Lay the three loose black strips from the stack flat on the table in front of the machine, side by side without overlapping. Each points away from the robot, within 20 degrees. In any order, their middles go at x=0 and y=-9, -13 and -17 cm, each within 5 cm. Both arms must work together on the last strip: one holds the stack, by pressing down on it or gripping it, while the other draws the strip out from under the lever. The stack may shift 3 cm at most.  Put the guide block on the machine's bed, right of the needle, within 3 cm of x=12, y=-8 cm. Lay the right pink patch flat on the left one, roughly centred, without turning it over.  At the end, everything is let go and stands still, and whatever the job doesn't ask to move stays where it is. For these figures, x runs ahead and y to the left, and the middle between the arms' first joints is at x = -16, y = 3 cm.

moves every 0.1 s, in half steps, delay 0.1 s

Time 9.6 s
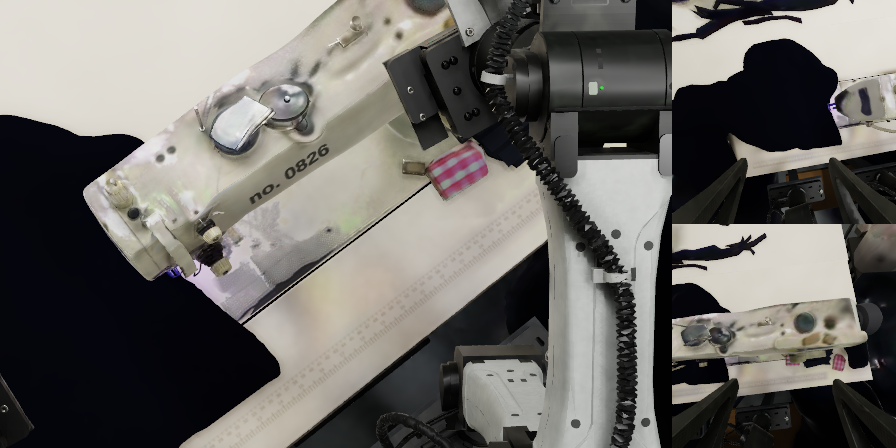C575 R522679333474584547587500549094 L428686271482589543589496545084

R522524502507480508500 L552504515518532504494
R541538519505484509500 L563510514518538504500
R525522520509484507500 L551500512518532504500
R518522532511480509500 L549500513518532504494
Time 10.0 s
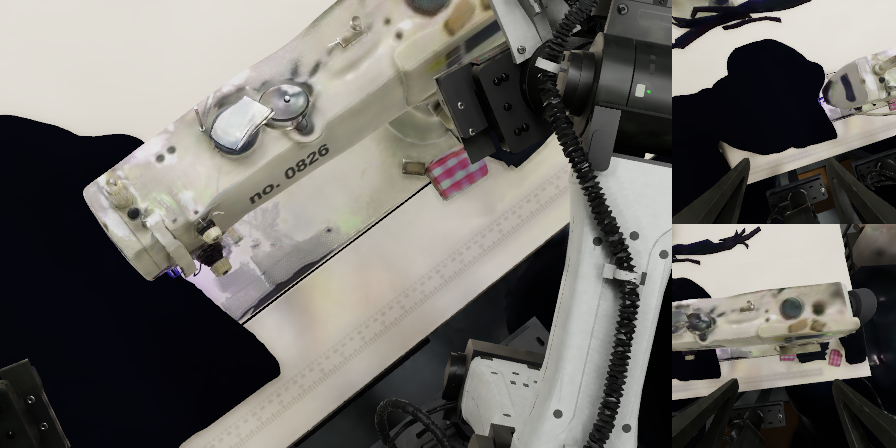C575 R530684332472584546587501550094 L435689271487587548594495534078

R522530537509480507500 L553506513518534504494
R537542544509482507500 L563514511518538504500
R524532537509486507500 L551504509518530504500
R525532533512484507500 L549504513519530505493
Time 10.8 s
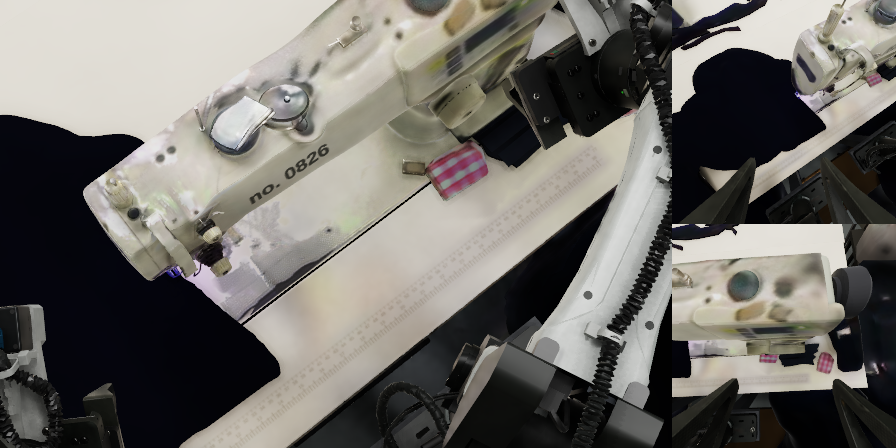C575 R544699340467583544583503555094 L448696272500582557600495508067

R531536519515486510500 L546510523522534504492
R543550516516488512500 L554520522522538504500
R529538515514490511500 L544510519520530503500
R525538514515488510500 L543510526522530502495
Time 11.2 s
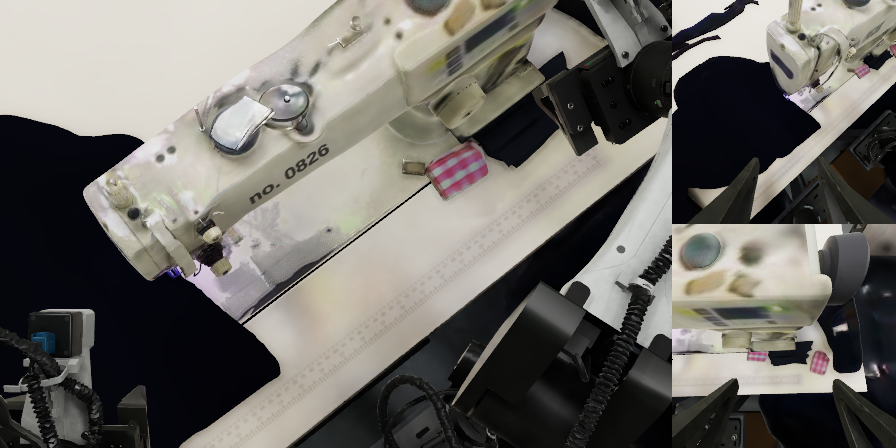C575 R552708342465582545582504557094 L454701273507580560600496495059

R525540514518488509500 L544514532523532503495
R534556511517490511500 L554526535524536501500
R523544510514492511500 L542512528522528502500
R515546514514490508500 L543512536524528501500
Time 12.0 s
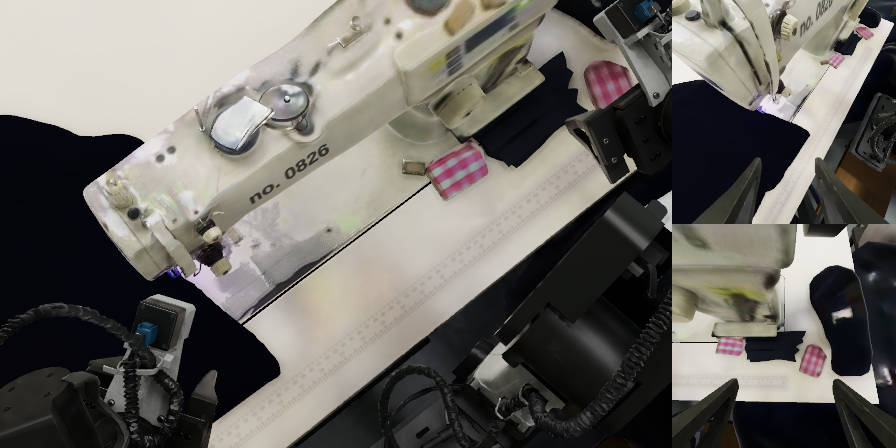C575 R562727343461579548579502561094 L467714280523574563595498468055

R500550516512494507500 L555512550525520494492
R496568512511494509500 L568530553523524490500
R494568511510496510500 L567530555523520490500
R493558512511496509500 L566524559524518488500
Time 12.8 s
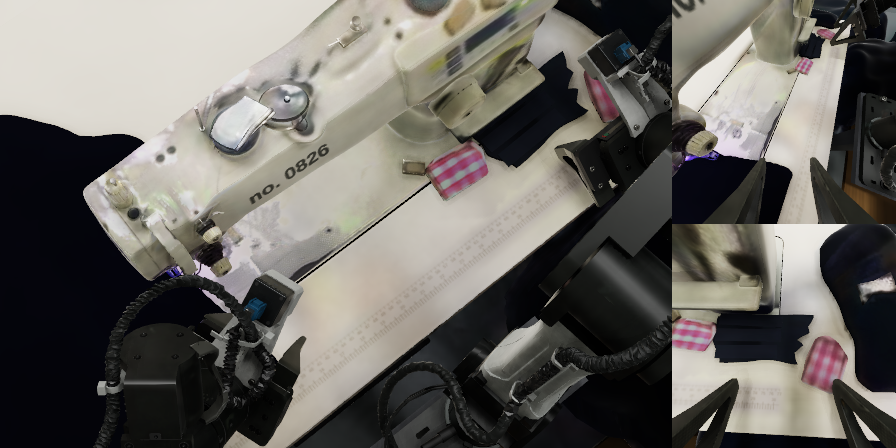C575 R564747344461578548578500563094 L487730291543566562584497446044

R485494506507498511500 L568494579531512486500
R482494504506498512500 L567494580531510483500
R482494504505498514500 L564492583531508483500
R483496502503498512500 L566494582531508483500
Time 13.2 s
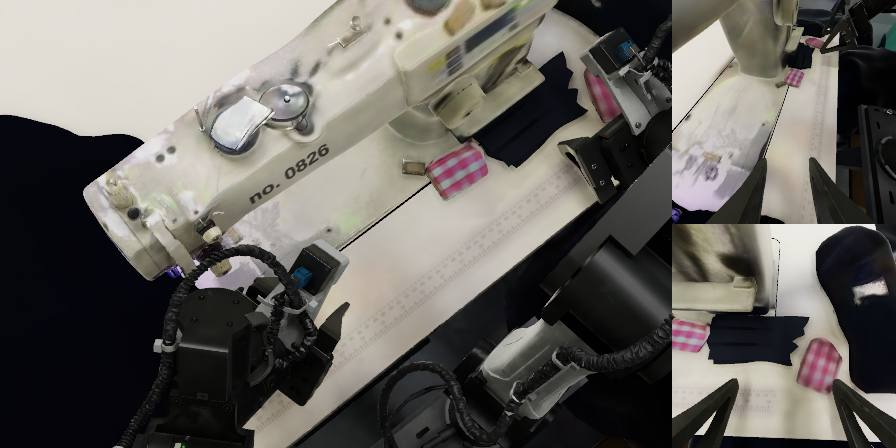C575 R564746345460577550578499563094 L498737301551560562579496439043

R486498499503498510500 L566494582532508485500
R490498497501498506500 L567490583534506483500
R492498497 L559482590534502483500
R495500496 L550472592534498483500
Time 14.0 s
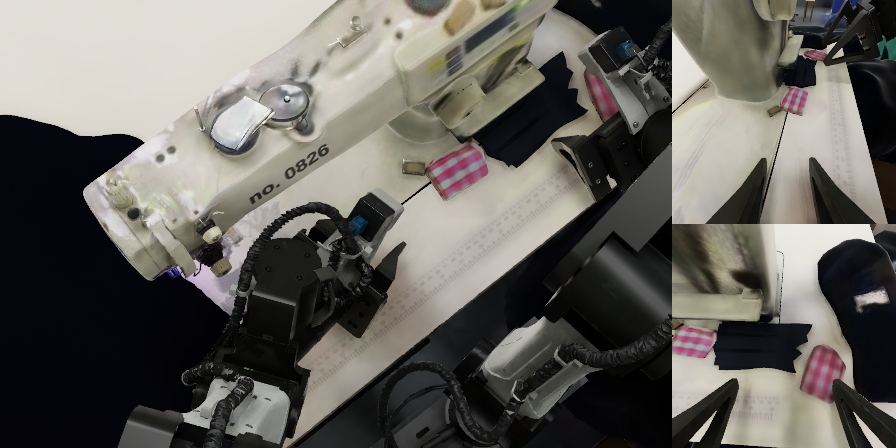C575 R563746345457574551577500564094 L510747317556550566577497436043

L515480549513494493500
L512484543512494494500
L513486535509494495500
L513484533509496495500
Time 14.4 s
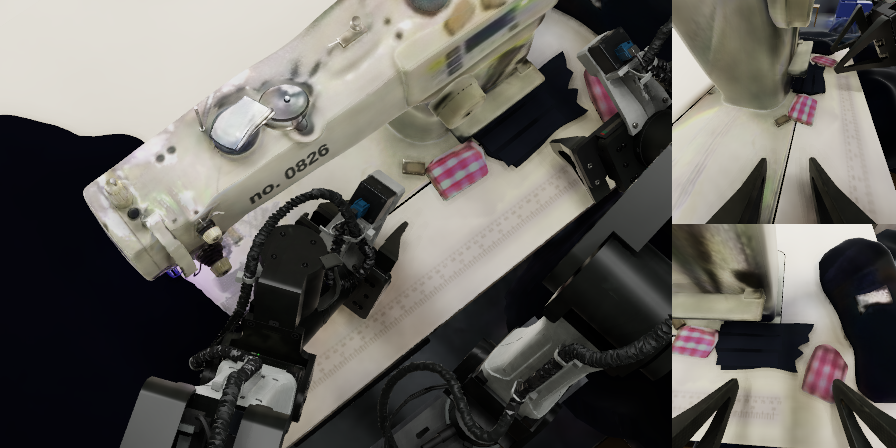C575 R562746345457574551577501564094 L511748322554548569579498439043

L514482534511496496500
L511484534511496496500
L512486530509496495500
L512484524509498495500
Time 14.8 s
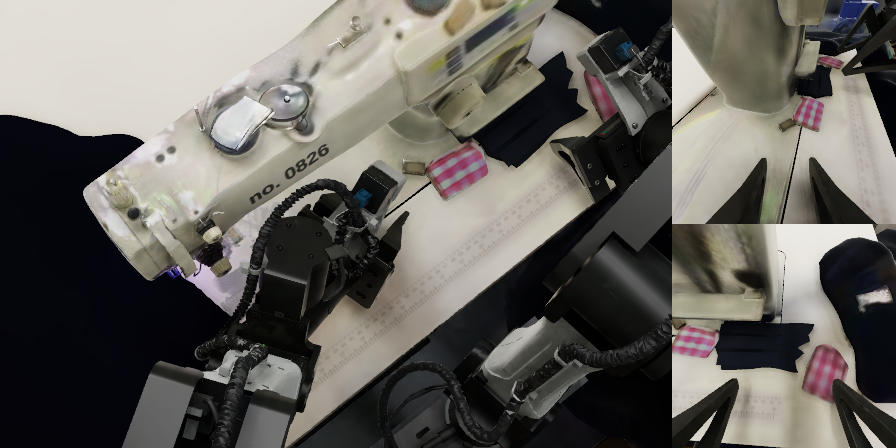C575 R562746345457574551577501564094 L511749324553547570580499441043

L512480520509498495500
L512478517509500495500
L512478517509500495500
L512478517509500495500
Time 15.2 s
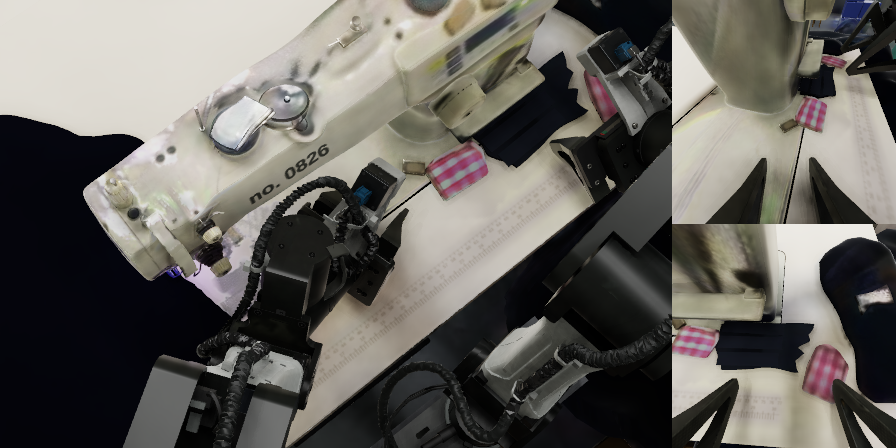C575 R562746345457574551577501564094 L511749325552547571581499441043

L512482514508500496500
L507488508
L502496504
hold
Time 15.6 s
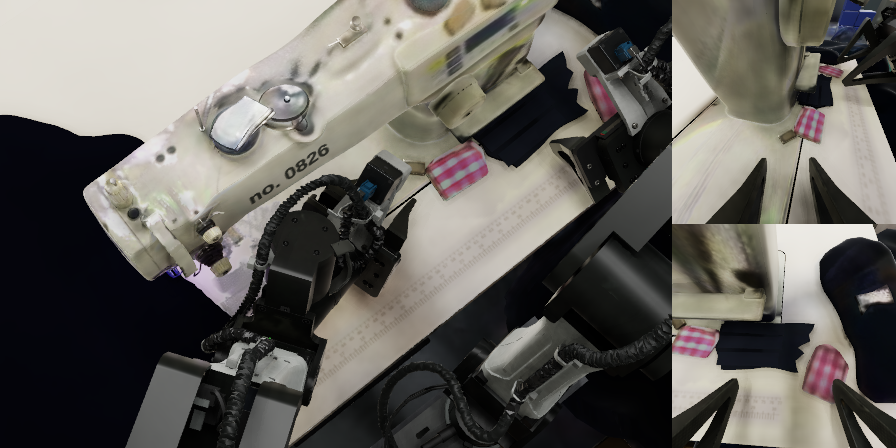C575 R562746345457574551577501564094 L513747327554544572581499441043

hold
hold
L507504511500498500486
L516506522500498500486
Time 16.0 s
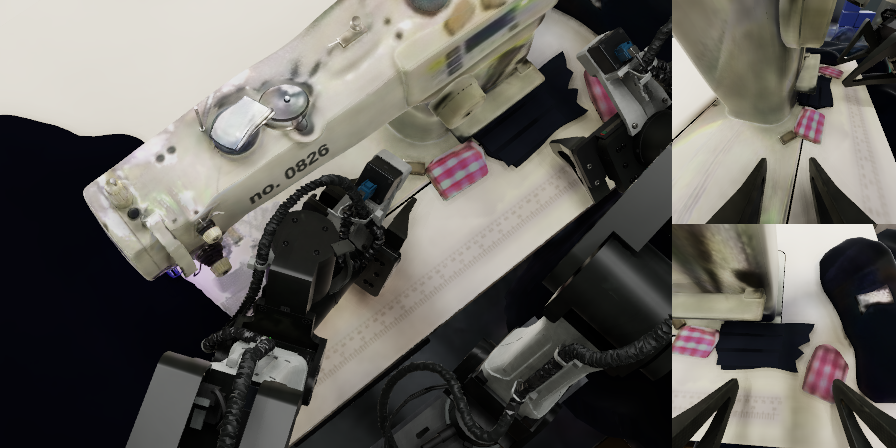C575 R562746345457574551577501564094 L513747327553543573581499441037

L522508530500496500480
L525510530500496500486
L523512528500494500483
L522514527500494500490
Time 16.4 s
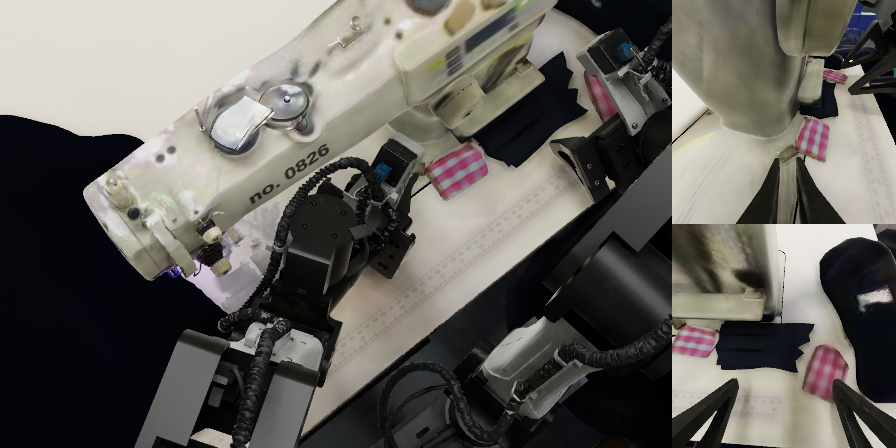C575 R562746345457574551577501564094 L517747332553542573581499442014

L512514517
L504512508499496502500
L497516500496498502500
L497520498495498503500
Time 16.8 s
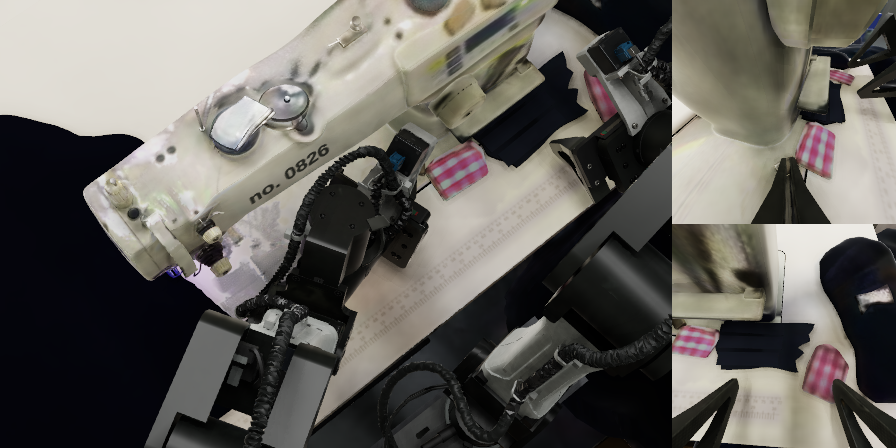C575 R562746345457575551577501564094 L519750335552543574582499443004

L498520496
L498516496
L498512496
L498514496
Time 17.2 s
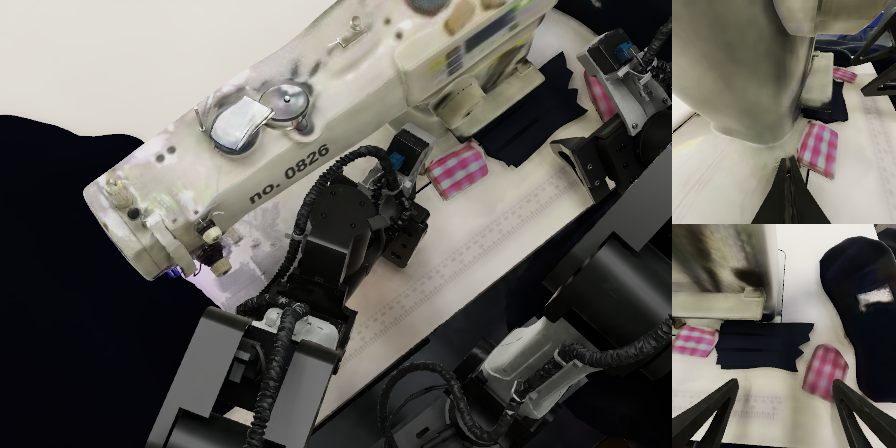C575 R562746345457575550577501564094 L519751335551543574583500444004

L495512491
L494512485
L487512477
L485510471
L480510464
L478510460493500502500
L480510464493500502500
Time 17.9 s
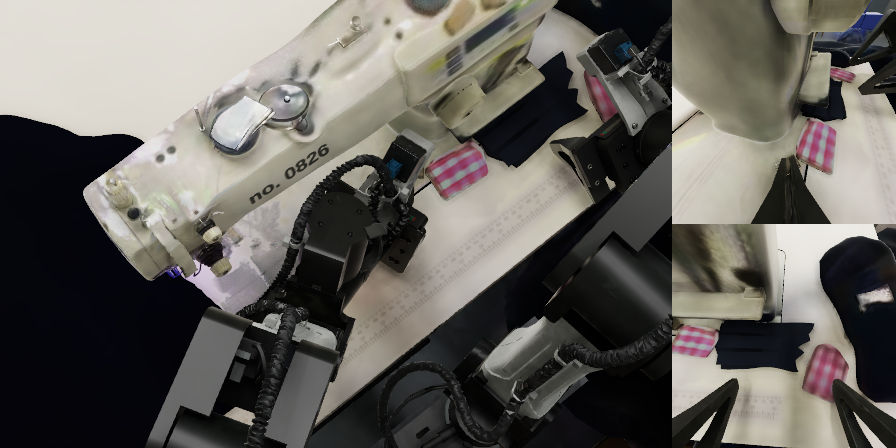C575 R562746345457575550577501564094 L518751333551541575583500444004

L482510471492500504500
L488494480496500502500
L488480486500500500500
L488480486
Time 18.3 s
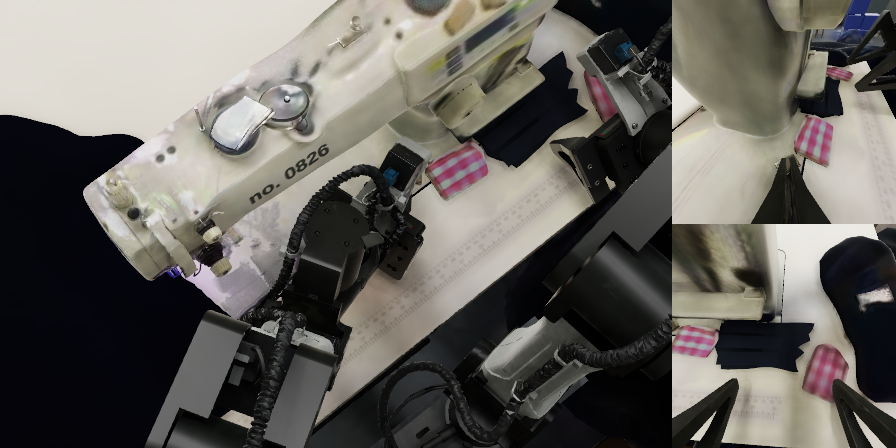C575 R562746345457575550577501564094 L518751332551541575583500444004

L490482487
L491482488
L491482488
L487482485496502502520
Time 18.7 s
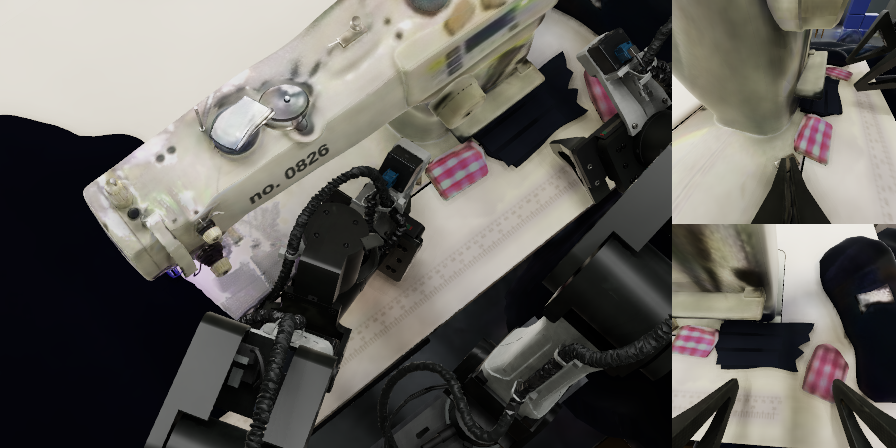C575 R562746345457575550577501564094 L518751332551541575583500444004

L484484482491504505520
L485488483489506507529
L484498482485508509519
L491504483487510507510
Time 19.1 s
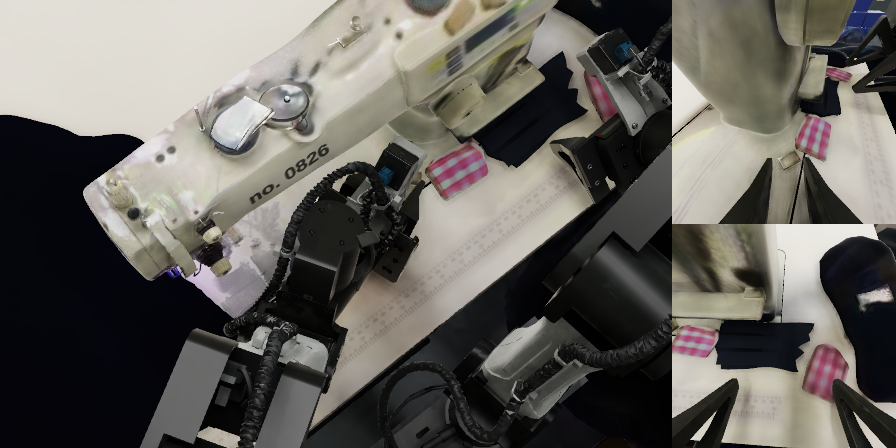C575 R562746345457575550577501564094 L516749331550544574583499444037

L495500486492510507500
L502492491498508503500
L502486494500508503500
L502482497502508501500
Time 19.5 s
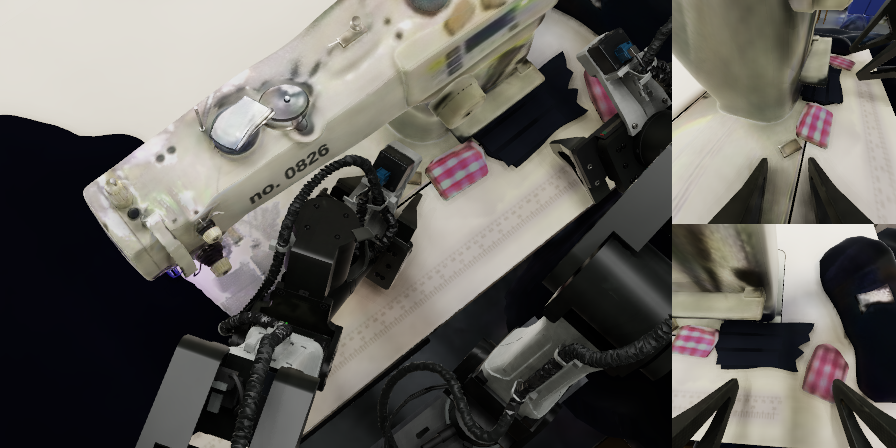C575 R562746345457575550577501564094 L515751329550550571583498444042

L504480498503508500500
L503482500503506500500
L502488501
hold
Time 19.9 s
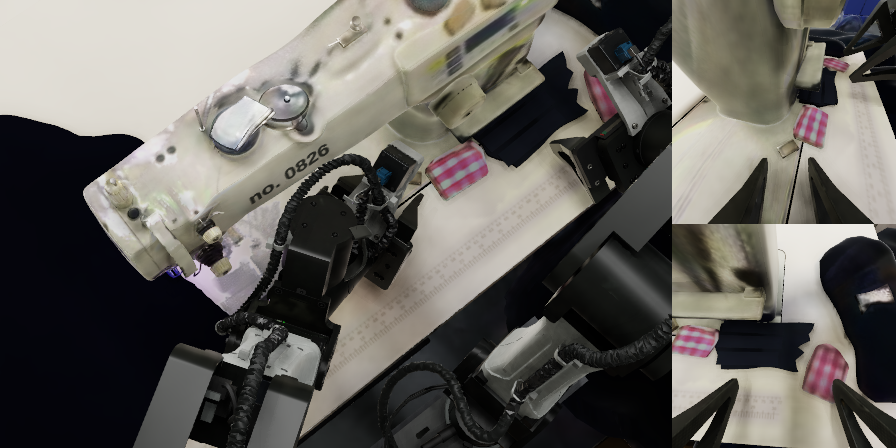C575 R562746345457575550577501564094 L515749329552549570581499441042

hold
hold
L500496503
L500498503
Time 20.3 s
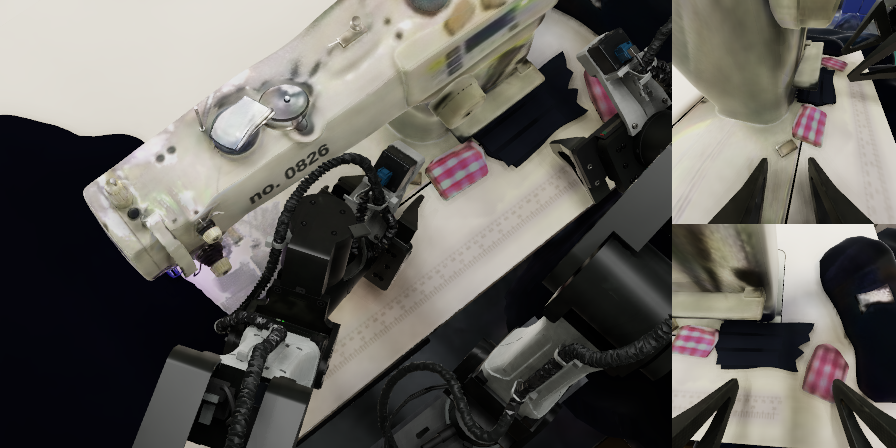C575 R562746345457575550577501564094 L515749328552549569580499441042

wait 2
L502500507
L506502512504500498500
L507504513
L509512512
L510518513501502498500
L510524510
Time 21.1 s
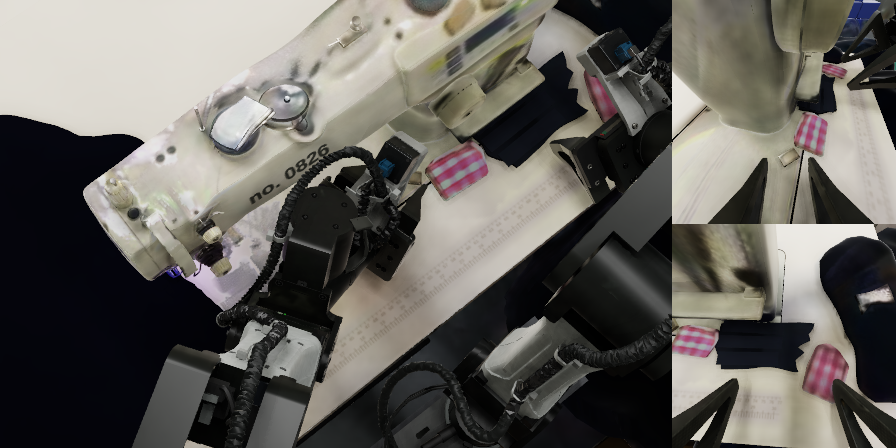C575 R562746345457575550577501564094 L516747331553547571580500440042

L509534507
L509540505498502499500
L508538503
L506536502
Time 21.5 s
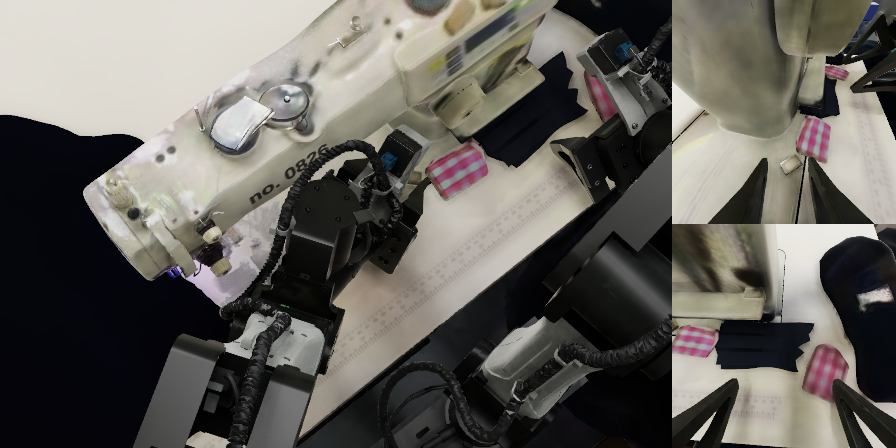C575 R562746345457575550577501564094 L517748332553547571580499440042

L507534501
L506534499
L506536499
L504536498
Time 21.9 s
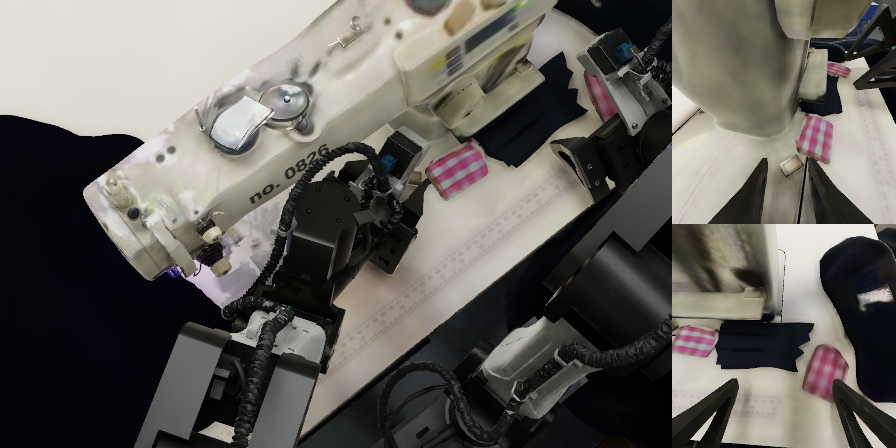C575 R562746345457575550577501564094 L517750333553546571580499440042

L504538498
L505538497
L505534497
L504528498
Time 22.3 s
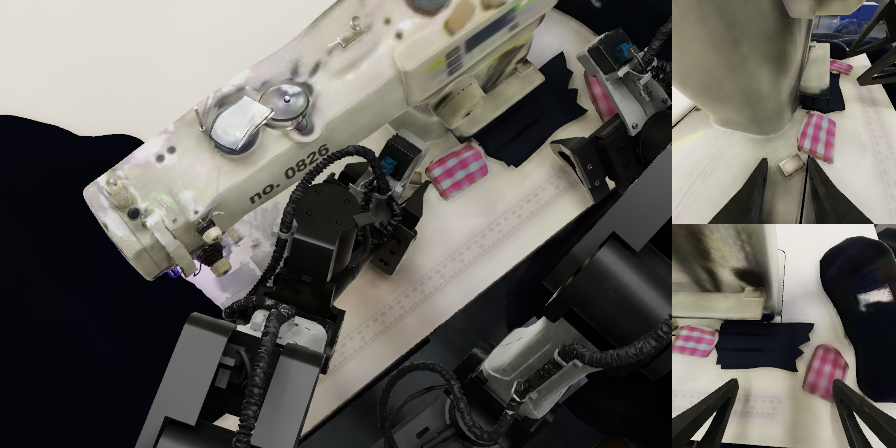C575 R562746345457575550577501564094 L517752333553546571580500440042

L502526497
L504526495
L504526495
L504524495
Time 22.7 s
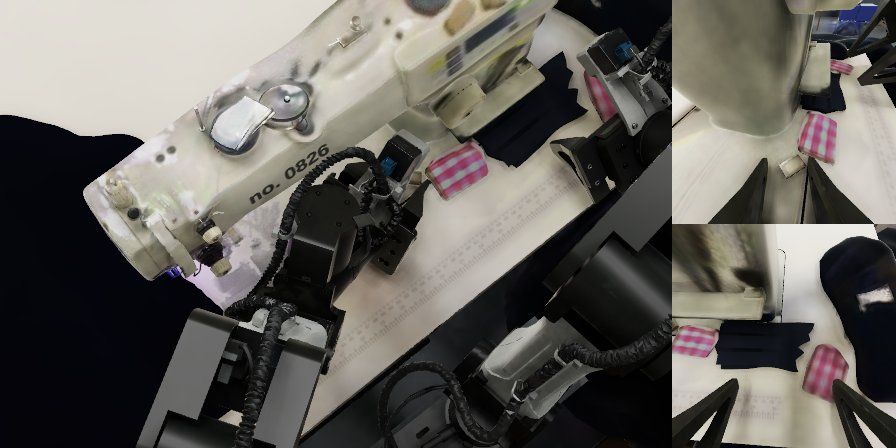C575 R562746345457575550577501564094 L517752333554545571580500440042

L499524494
L497524490493500502500
L500500500500500500500
hold
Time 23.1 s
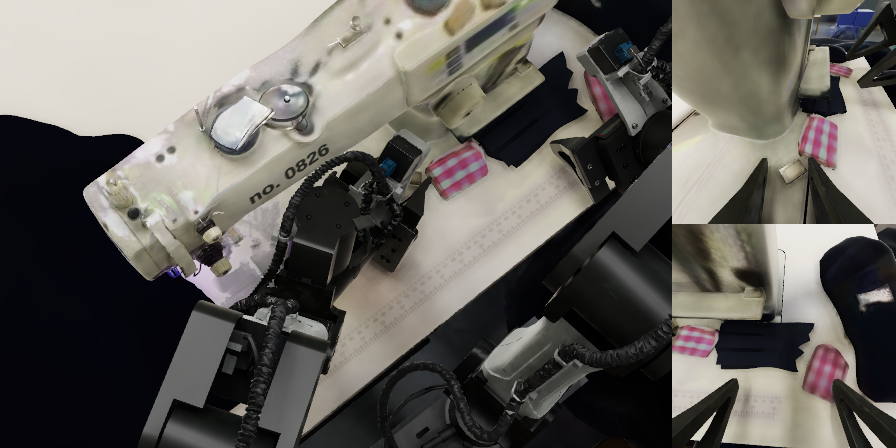C575 R562746345457575550577501564094 L518752334555543572580501439042

hold
hold
L500500500500500500467
L500500500500500500467
L500500500500500500483
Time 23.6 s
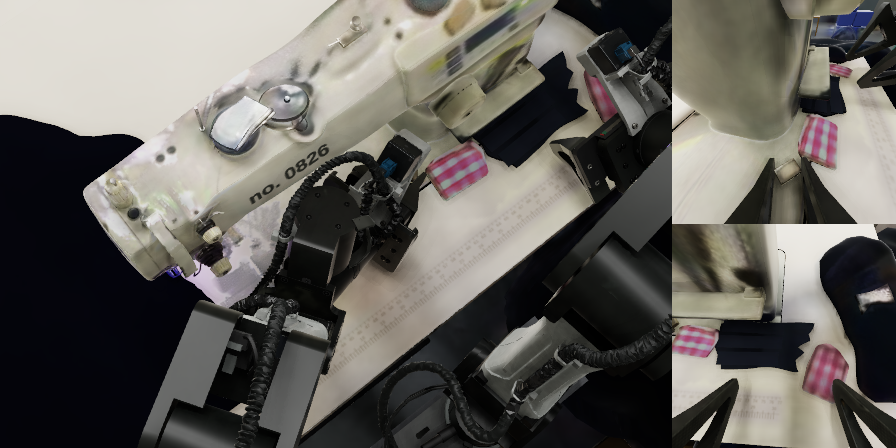C575 R562746345457575550577501564094 L518752334555542572580501439027

L500500500500500500483
L500500500500500500483
L502478504504500498490
L501456508510500497490
L501456508510500497490
L502458507510500497490
L502458507510500497490
L502458507510500497490
L502458507510500497490
L502458507510500497490
L502460507510500497490
L502468507507500498490
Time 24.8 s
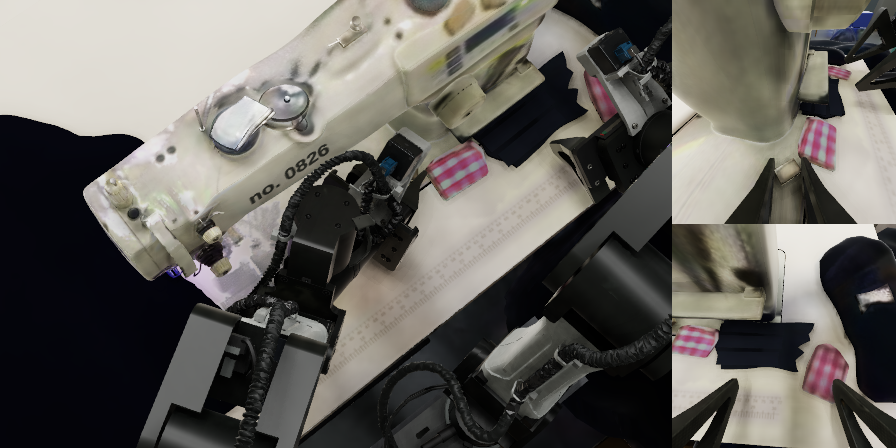C575 R562746345457575550577501564094 L518750334555541573580501439027

L500484503
hold
hold
hold
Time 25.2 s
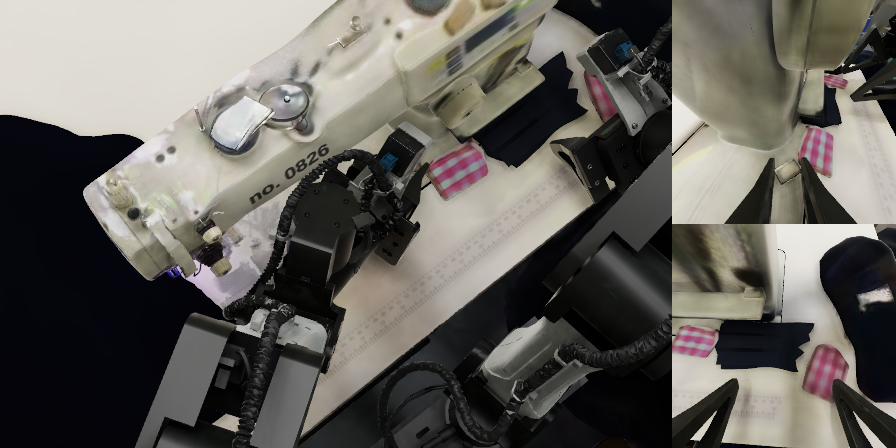C575 R562746345457575550577501564094 L518747335555539574580502439027

R481502498 L495500491
R465504496502500497500 L488496483
R452506493505502494500 L477492462497492500490
R450496499510502490500 L467490444494486501490
R456490504514502488500 L462488442489470501490
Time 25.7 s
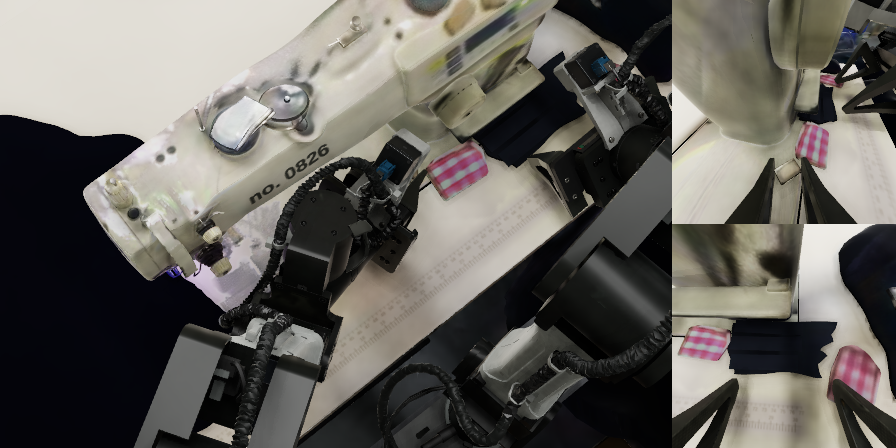C575 R556749342455575549576504564094 L517745331555540574580502440027

R462492506514504488500 L457488451486458502490
R480492510510504490500 L456500458482448501490
R497488513509504492500 L450516461478444503490
R511486519509504492500 L437534466476438502490
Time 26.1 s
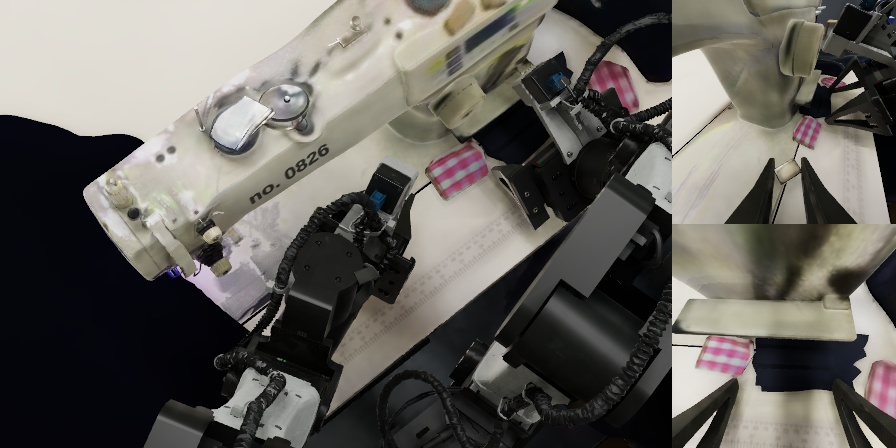C575 R548750340457575551576501565094 L513740324543542580588501452027

R509488515508504493500 L429542470478436503490
R507488511507502495500 L427544473480434502490
R505488509505502494500 L426542478483434502490
R503496505502500497500 L426538481488432503490
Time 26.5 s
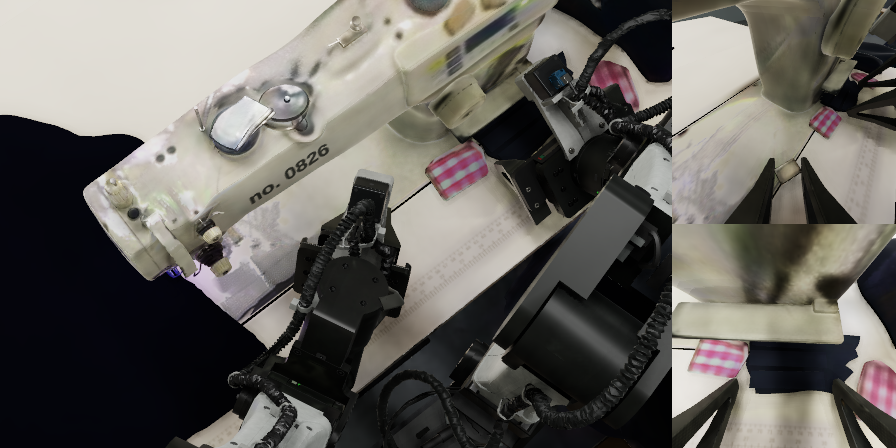C575 R549750341458574552577498564094 L506742320521549585597498477027

R499504502498500499500 L426534481490432503490
R495516496495500503500 L426530481498432503490
R493524492491500505500 L426524481499432504490
R493528492489500507500 L426520481505434507490
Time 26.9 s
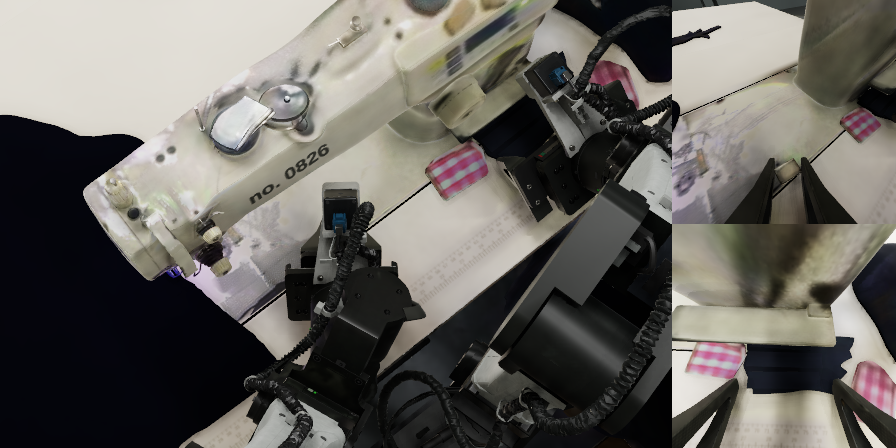C575 R549749342460574553577497563094 L499745318497552585600498504027

R491532488488500509500 L428520479507434508490
R492528491489500507500 L429516480513434510490
R493522492492500507500 L430516479513436513490
R494518495493500505500 L421524491513440513490
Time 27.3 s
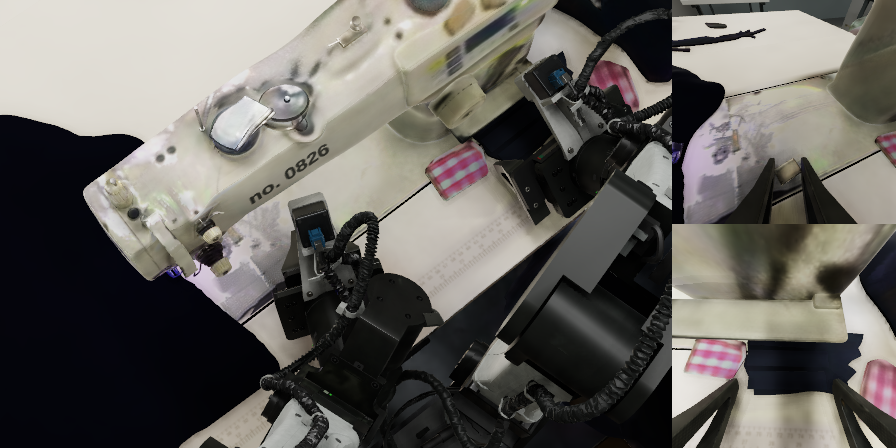C575 R549751341458575551578500563094 L491745316474548584595498531027

R495516493493500505500 L415530502512444514490
R495516493493500505500 L431530504507458513490
R495516493493498505472 L444528507505470509490
R493516492493498505472 L459524511507480508490
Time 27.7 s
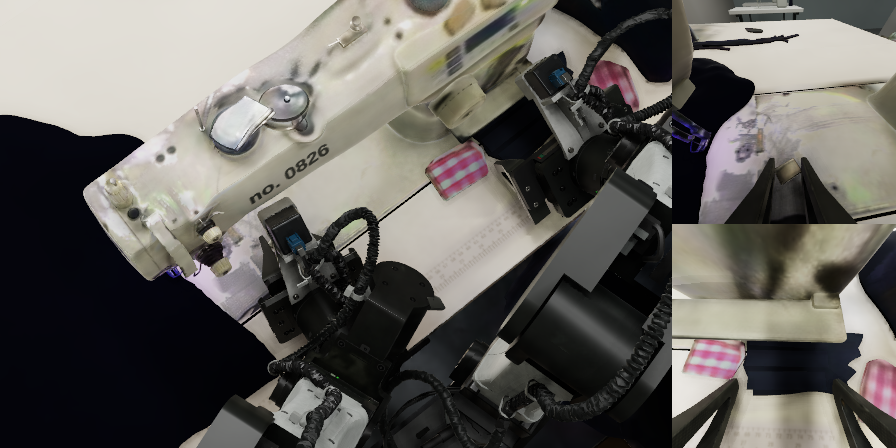C575 R549751342459575552578499563088 L483748316455543578587500550027

R491514488492500507485 L470520509506484505490
R491514488491500505488 L478516506505488507490
R491514488491500505488 L486508502503490505490
R491514488491500505488 L486508502503490505490
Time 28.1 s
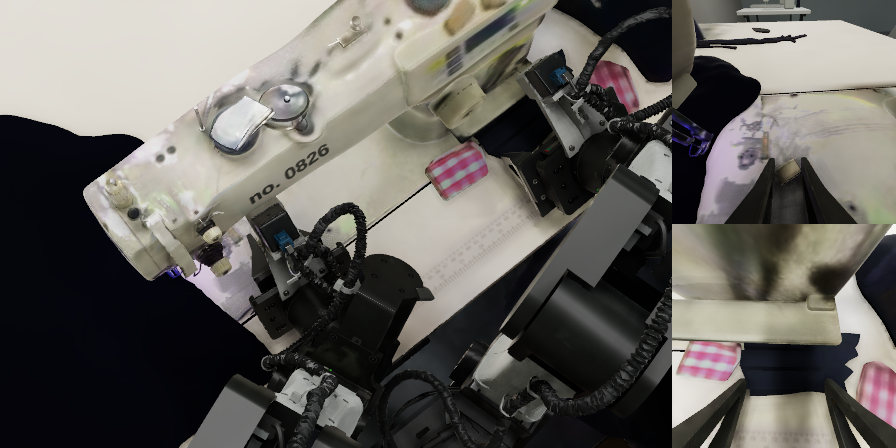C575 R550751342459574553577498563078 L480750318452542577585500553027

R495502491496500502490 L484510498502490507490
R497492495500500500490 L484512498502490507490
R498484496502500497490 L485510496501492506490
R498478499504500495490 L490506497502494504490
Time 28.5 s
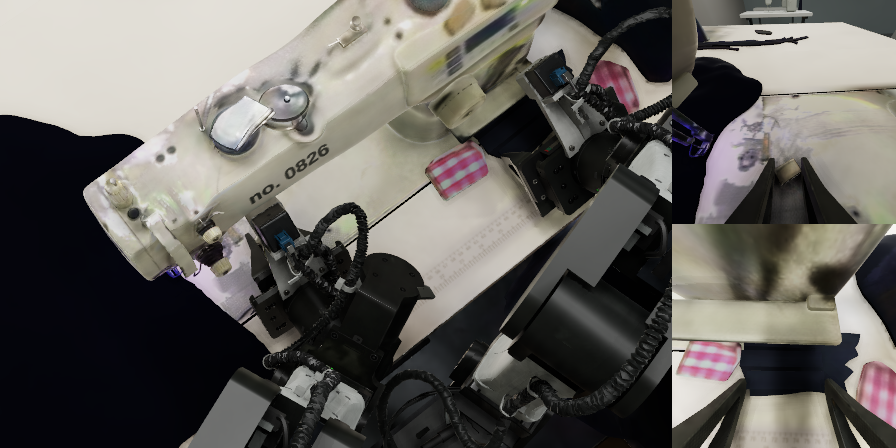C575 R550751342459574553577498563078 L479751318450541576584501554027

R500474500507500495490 L494498501
R503468502508500493490
R503468502509500492490
R503468502509500492490
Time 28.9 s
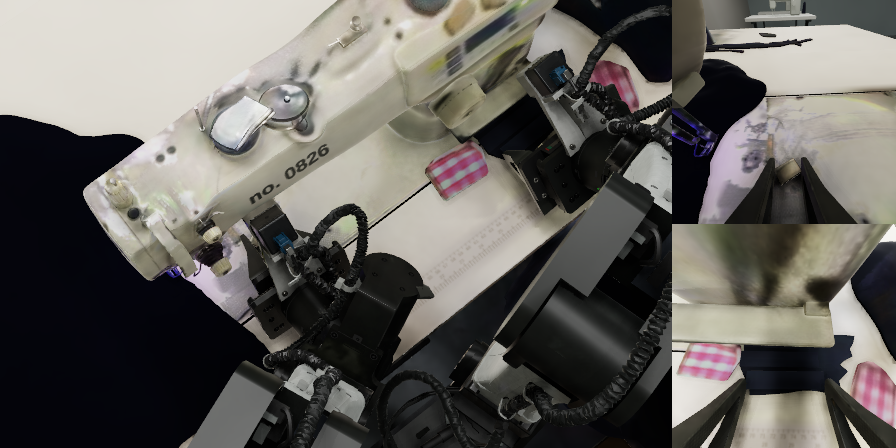C575 R550750343460574554577496563078 L478751318448539576583501556027

R502470501508500493490
R500476500505500497490 L501504498498500499518
R498482499 L500504500498500499518
R498484499 L500502500498500499514
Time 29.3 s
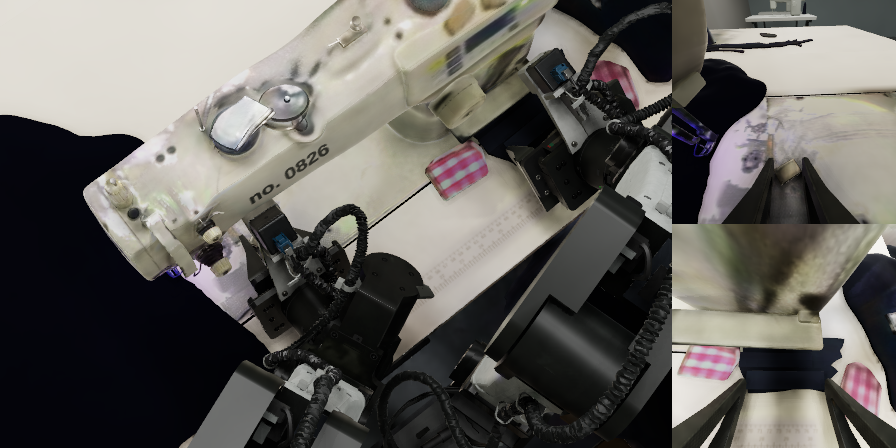C575 R550748343462573556577492563078 L478751318448539576582501557036

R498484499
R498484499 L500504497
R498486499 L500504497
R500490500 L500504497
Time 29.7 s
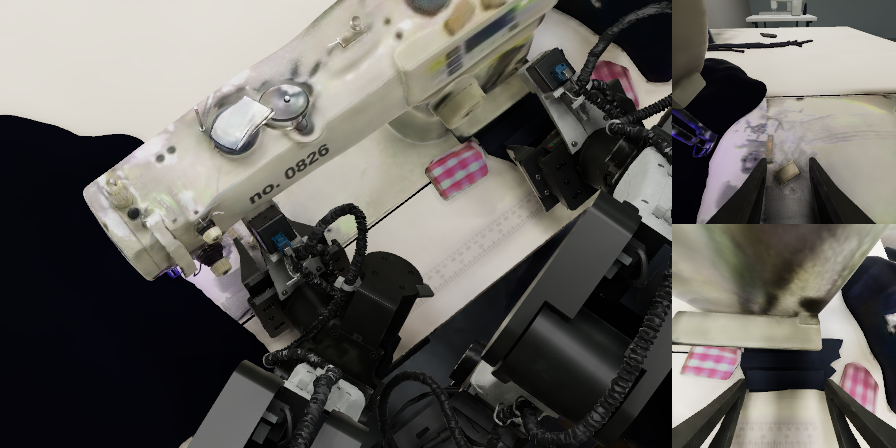C575 R550746343462573557577491563070 L478751318448539576582500557043

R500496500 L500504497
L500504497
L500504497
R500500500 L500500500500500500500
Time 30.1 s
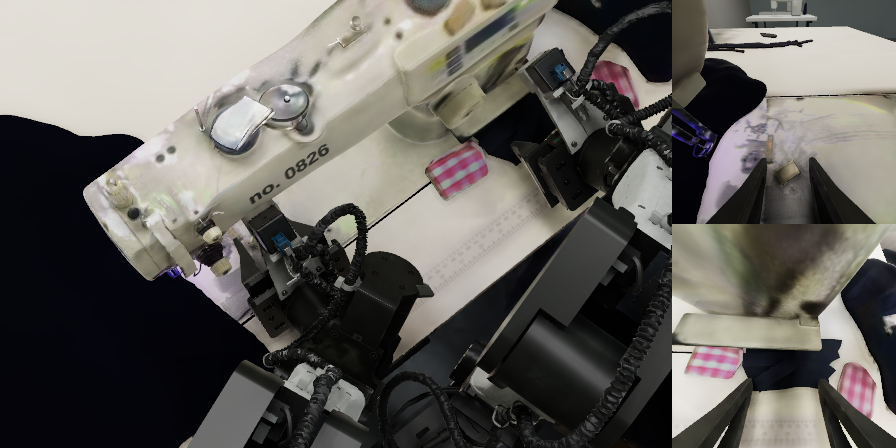C575 R550746343462573556577492563066 L478751318448539576582500557043

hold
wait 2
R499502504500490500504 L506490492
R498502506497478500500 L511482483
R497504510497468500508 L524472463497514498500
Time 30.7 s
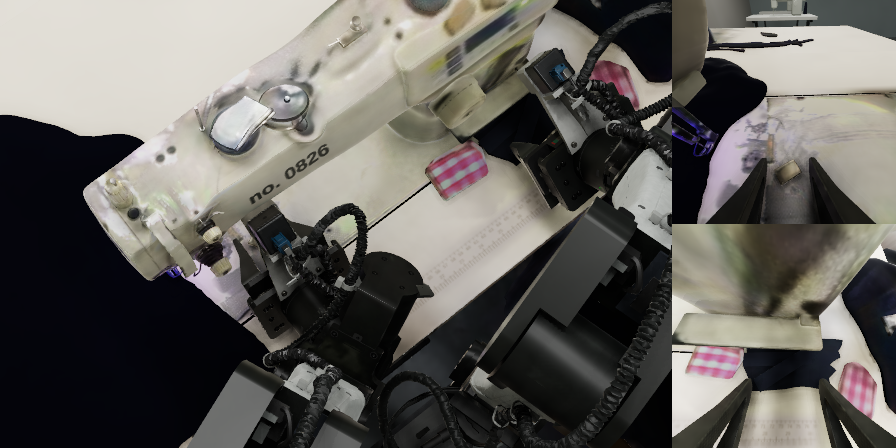C575 R550746342461574556577492564068 L478751317447540575582501557043

R496504515499462502506 L533458447497528498500
R490506510501460506508 L536454434494540495492
R484506508501458508505 L535464436490548497492
R481504508504458511507 L527472445482550501491
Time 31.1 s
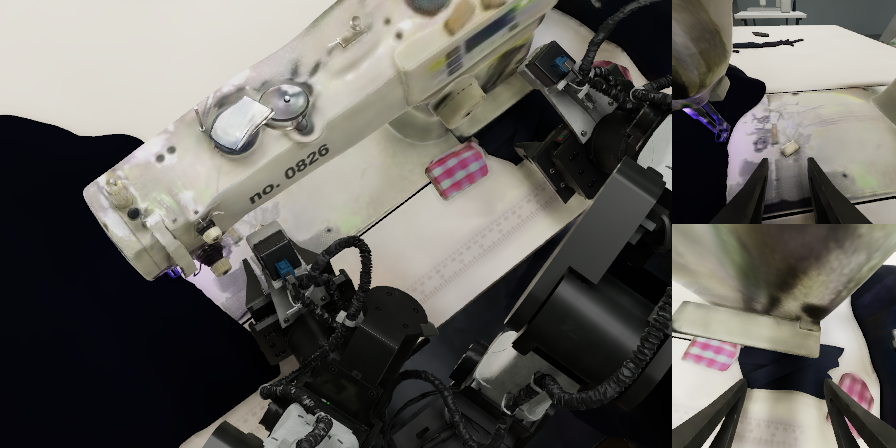C575 R551747345455575548566492575078 L481746310457542580588498548038

R481502508506458512505 L521476453476552502495
R479500507506458515508 L513476457472554503494
R479500507506458518505 L502480456468556505500
R478500506508460519507 L495488445467558507494
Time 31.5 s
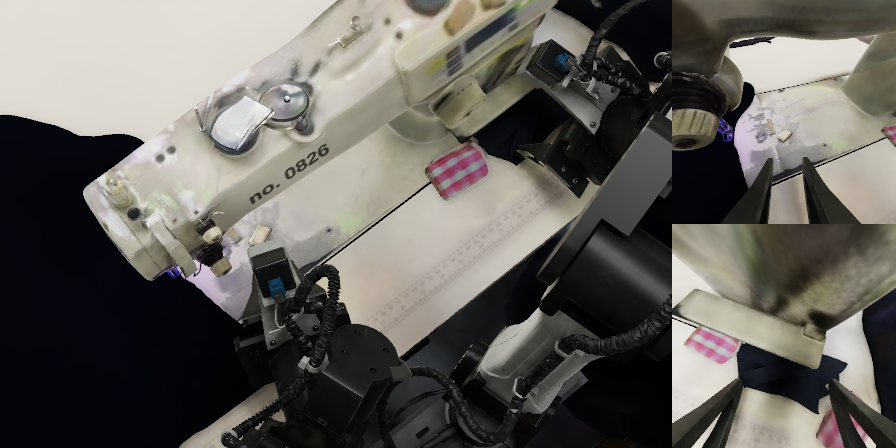C575 R551747347446574540551492585087 L483738304476548584596498529030

R476500504507462521505 L500496434467562507500
R477498500505472519500 L505508422465564509494
R478498498503482515500 L506516418467566510500
R479498494502490514500 L504526414467568510494
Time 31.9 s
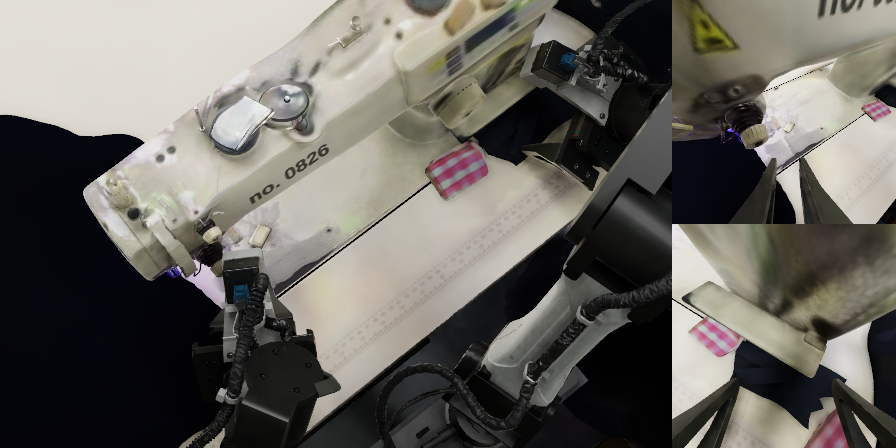C575 R551747348438571533538490592093 L479732298494556582600499508022

R482498496499494514500 L503532411470568509495
R484500498499496514500 L507532409472572506492
R486500499497496513500 L510530409476574504494
R490500500497498510500 L515518415486574499493
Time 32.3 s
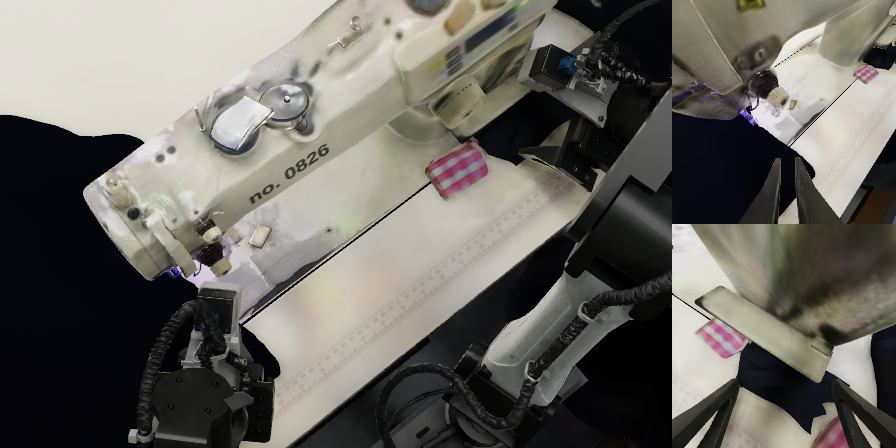C575 R550747348435569532535490593093 L473733288508566575599503487014

R493500502499498507500 L524504427495570493495
R496498502 L532486443505566491500
L540476465510556490500
L540464478520548490495
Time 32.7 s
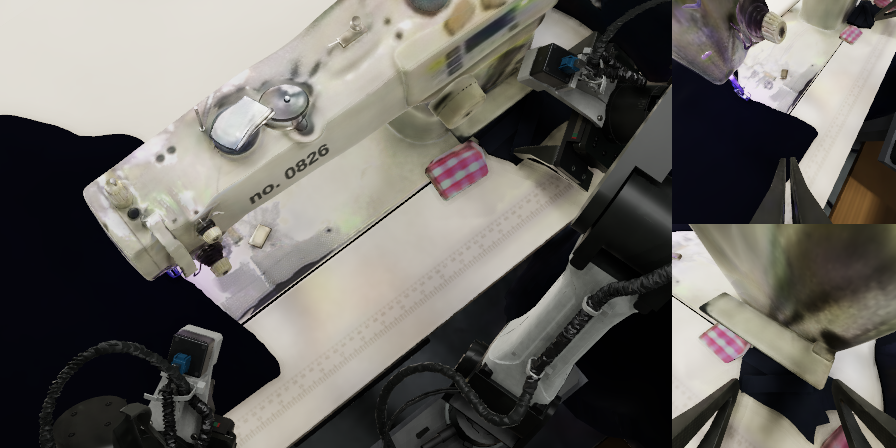C575 R549747348432567531535492593093 L469736278523572565595498468005

L537460486525540491495
L528458487525532491500
L526458490525528491500
L525456491526526493500
